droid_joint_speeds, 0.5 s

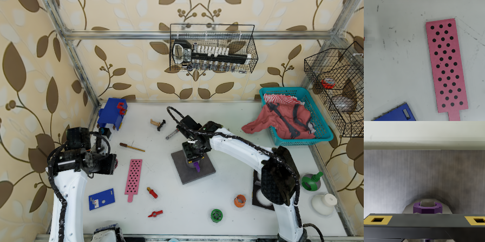R joints 46 120 103 -56 9 24, 349 23 106, 31 13 -94, 36 -93 -1, 2. L joints 14 61 65 -69 11 19, 239 334 215, 46 -7 -88, -14 -99 0, 55. Camera -120 54 893, 63 2 -78, 1 -100 -2

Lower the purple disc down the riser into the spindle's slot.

[-0.01, 0.02, 0.02, -0.01, -0.01, 0.00, 1.00, 0.00, 0.00, 0.00, 0.00, 0.00, 0.00, 0.42]
